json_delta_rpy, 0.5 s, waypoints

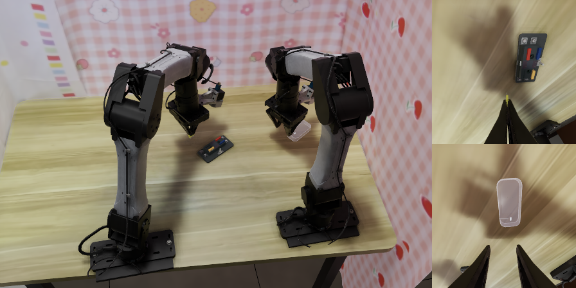R 272 -217 53, -3 -5 -100, -87 -50 5, 43. L 293 45 70, -8 -2 -100, -87 -49 8, 3. Camera -480 116 980, 61 -11 -78, -18 -98 0

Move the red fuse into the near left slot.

{"right": {"position": {"x": 9.8, "y": -28.8, "z": -0.3}, "rotation": {"roll": 1.9, "pitch": -5.2, "yaw": 3.0}, "grip": 0.53}, "left": {"position": {"x": -7.6, "y": -35.5, "z": -5.4}, "rotation": {"roll": -0.1, "pitch": 2.7, "yaw": 1.2}, "grip": 0.00}}
